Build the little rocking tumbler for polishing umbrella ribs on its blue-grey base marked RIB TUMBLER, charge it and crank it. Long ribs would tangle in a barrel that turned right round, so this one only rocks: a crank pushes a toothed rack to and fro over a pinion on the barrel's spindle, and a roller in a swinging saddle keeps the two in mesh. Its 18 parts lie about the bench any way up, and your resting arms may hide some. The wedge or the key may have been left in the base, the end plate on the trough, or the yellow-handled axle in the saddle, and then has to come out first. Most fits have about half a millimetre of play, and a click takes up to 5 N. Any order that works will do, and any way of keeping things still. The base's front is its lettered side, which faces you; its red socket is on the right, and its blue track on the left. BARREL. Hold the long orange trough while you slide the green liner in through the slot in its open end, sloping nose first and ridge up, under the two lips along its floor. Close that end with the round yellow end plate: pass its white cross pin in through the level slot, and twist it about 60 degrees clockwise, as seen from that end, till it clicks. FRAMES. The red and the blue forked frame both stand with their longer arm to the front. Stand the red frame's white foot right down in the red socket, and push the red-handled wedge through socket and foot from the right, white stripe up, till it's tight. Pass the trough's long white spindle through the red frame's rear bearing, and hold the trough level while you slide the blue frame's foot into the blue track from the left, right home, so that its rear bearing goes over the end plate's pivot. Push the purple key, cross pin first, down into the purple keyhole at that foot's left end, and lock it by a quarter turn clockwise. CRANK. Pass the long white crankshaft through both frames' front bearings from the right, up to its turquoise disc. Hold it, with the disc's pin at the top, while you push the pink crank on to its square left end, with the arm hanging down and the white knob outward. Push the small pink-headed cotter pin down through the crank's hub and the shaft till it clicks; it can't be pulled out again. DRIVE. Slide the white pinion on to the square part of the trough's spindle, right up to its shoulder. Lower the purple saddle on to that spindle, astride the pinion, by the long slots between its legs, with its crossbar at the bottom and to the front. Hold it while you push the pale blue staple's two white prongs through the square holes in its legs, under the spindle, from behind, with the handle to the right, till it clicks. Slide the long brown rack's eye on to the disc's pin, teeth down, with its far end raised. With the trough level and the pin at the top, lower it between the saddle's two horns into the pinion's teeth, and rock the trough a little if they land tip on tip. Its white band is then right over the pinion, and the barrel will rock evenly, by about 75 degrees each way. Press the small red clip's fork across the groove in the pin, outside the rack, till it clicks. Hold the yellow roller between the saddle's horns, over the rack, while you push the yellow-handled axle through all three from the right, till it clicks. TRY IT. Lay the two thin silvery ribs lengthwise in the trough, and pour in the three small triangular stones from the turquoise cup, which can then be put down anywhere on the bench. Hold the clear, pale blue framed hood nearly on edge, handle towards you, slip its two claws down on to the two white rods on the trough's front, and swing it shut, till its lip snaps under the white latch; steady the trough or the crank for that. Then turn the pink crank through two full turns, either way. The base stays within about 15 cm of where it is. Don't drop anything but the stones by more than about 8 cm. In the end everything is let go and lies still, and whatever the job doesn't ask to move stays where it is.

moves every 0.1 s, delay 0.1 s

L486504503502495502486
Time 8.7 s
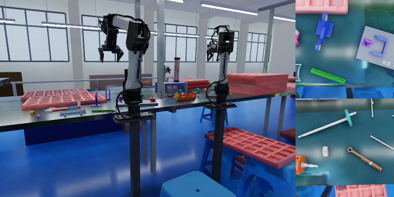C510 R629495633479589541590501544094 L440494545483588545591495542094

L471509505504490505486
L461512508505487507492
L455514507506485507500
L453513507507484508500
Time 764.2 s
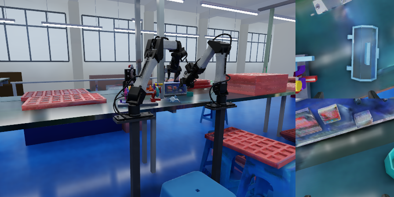C510 R572551646471567568596518523066 L540523593493590544600504508045

R497514465484507497488 L478489487491503497500
R497514461484507496488 L475491487490503496500
R494512455484507495488 L469489486489502494500
R491510450484506494488 L462490486488501493500
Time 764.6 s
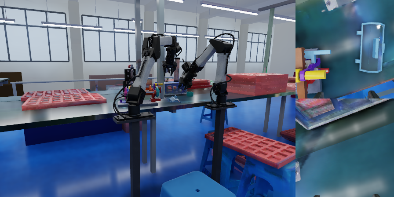C510 R566551636470573561595522520047 L532516591496592539600500510045

R496509451485508493488 L462494484488501492500
R500510451485509492488 L464499483487502491500
R503509451486509490488 L466505480486503490500
R506508451488509489491 L467509480486503489500
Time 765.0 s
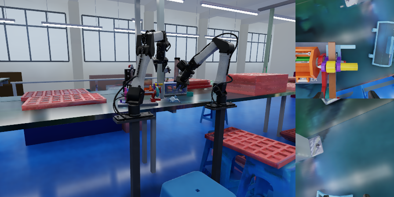C510 R558550622471579554596524517029 L516511588502594533599493515045

R507506452489509488495 L468511479486503488500
R510504452492509488500 L469511478488503487500
R511501453493508488500 L470511477489503485500
R514500455495508487500 L472511477490503484500
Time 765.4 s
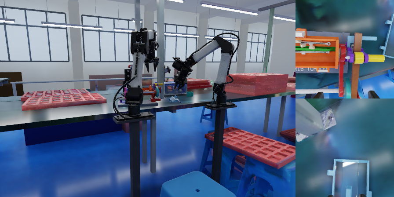C510 R552548607473583549596523514025 L502512583510597524597485521045

R514504466496507488500 L473511479492502483500
R514508475498507488500 L474512478493502483500
R515512482499506489500 L475513478493502482500
R515517491499505488500 L475512479496502481500
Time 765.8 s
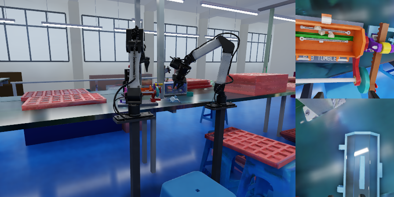C510 R549546597474584547596524512025 L488513577521596520593474528045

R515521498499503488500 L475512479497501480500
R516525504499502487500 L476512477498501480500
R517522503500502488500 L477511479501500480500
R517519503500502488500 L478511479503499480500
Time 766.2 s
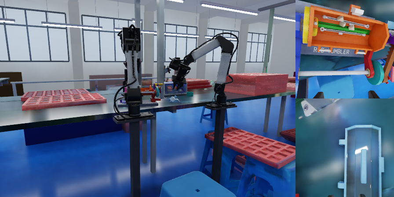C510 R549548596475585547597522512025 L475515570533592520586462535045

R519518502500502488500 L479510480504499480500
R519518502500502488500 L478509482507498481500
R519518502500502488500 L477509483508497481500
R519518502500502488500 L480509483509497482500
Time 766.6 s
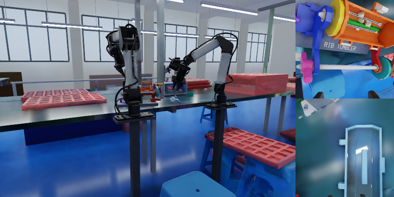C510 R549548596475585547597522512025 L462518562542587527576450542045

R519518502500502488500 L479509484511496482500
R518516502500502489500 L480509483513495482500
R517512500499502491500 L485507487512496484500
R515509499499501493500 L485509487514494484500
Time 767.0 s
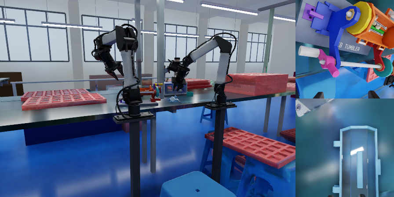C510 R550551597480585548598517510025 L451521554548579537564439546045

R511506498499500495500 L484511486515492482500
R507504498499500497500 L491510491513494484500
R503502498 L489512492514491484500
R500500499 L489517493514490482500
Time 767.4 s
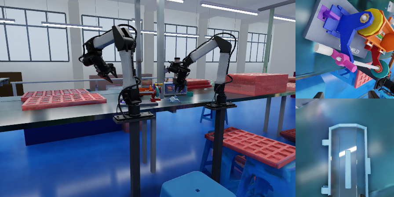C510 R553553597484587547599513510025 L445524548550571549553430547045

L490526492513488478500
L486531492512485476500
L493537498511487474500
L497539501510487473500
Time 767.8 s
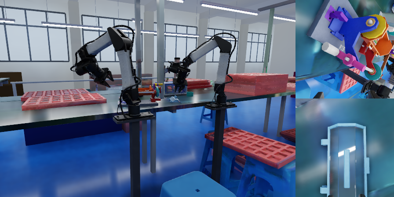C510 R554553597484587547599513510025 L441532542554558561532419549045

L501538503509487473500
L504535503508486474500
L504524505507489480500
L506520508507490483500
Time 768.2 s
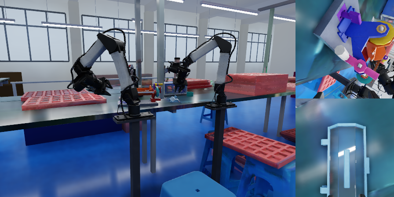C510 R554553597484587547599513510025 L441544540558545567509414550045

L508518510506491485500
L509517509505491485500
L511514511504493486500
L510510512504494488500
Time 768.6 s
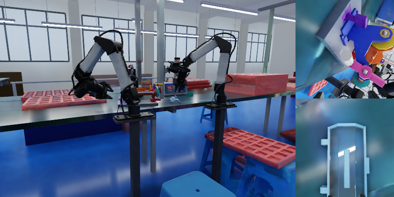C510 R554553597484587547599513510025 L442548541557541571502412548045

L511509513503495489500
L512508512503496489500
L513506510503497489500
L513505509503497490500
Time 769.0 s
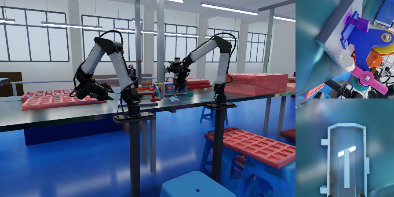C510 R554553597484587547599513510025 L444549543557540572501412548045

L515505509502497490500
L516504509502498490500
L513502508503498491500
L509500506504497492500
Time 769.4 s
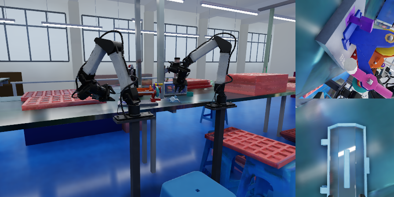C510 R554553597484587547599513510025 L446551544558540571499413549045

L508499505504497492500
L509499504503497491500
L509499504503497491500
L509499504503497491500
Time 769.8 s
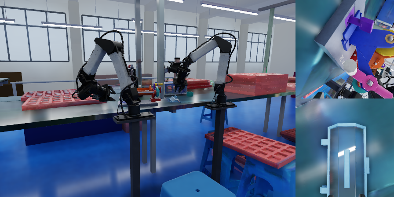C510 R554553597484587547599513510025 L446551545558539572499413549045

L507499504503497492500
L505500504502498494500
L502501503501499496500
L502501501
